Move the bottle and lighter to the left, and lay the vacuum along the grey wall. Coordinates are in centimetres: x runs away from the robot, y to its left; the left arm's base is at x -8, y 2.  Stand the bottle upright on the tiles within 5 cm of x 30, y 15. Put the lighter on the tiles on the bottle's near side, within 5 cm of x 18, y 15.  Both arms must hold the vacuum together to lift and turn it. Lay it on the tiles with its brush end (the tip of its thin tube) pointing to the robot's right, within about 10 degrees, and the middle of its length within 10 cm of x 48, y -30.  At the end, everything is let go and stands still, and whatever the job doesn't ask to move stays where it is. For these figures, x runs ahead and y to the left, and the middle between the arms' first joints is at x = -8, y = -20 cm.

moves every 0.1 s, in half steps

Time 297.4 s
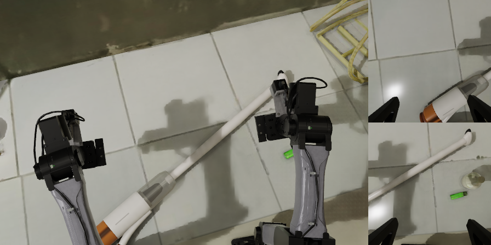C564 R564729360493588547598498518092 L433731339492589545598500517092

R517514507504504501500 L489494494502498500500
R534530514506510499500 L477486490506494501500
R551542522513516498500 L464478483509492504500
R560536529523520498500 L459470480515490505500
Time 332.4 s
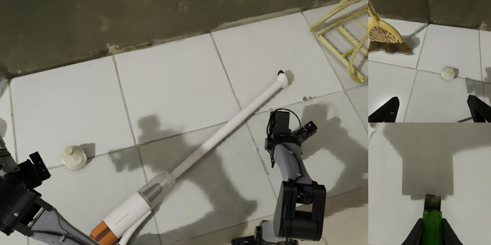C564 R589786364548583530555498417024 L400711324465567566588500547092

R404418482502466498500
R415438478502472498500
R439446487506480499500
R440440493510482500500
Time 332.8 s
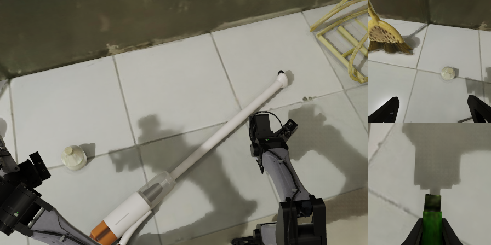C564 R576782361542585533569494428024 L400711324465567566588500547092

R436436494514480501500
R418432493516476501500
R437432499518482501500
R441432499518484501500
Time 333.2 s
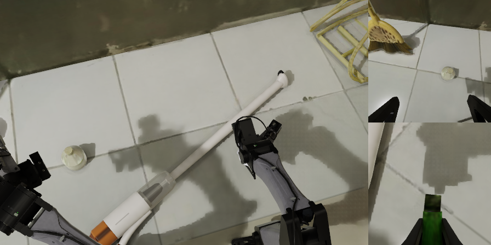C564 R564779358536585538579494439024 L400711324465567566588500547092

R437432499518482501500
R422428494518476501500
R443432500518482501500
R447430498520484502500
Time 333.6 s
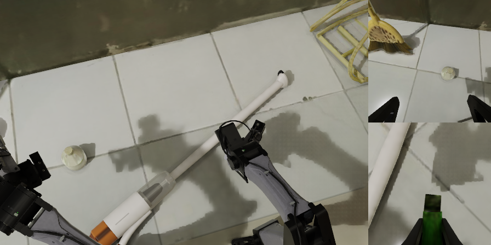C564 R552776356529586542587494451024 L400711324465567566588500547092

R442432497518480501500
R426430494518474503500
R420428493520472504500
R422430494520472504500
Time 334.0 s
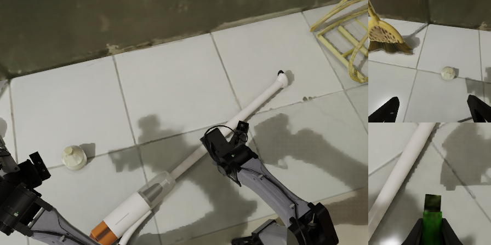C564 R540773353521586547594495467024 L400711324465567566588500547092

R426436492518474503500
R426438494515474505500
R421440496515472505500
R425448496514472503500
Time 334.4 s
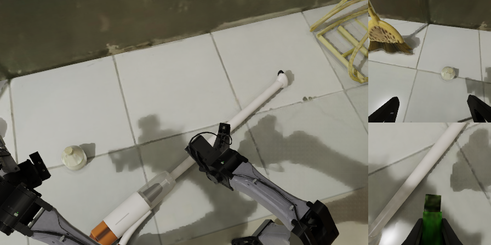C564 R527769350511585552599497483024 L400711324465567566588500547092

R420452493512468502500
R416452493512466502500
R420452495511468504500
R416452495511466506500
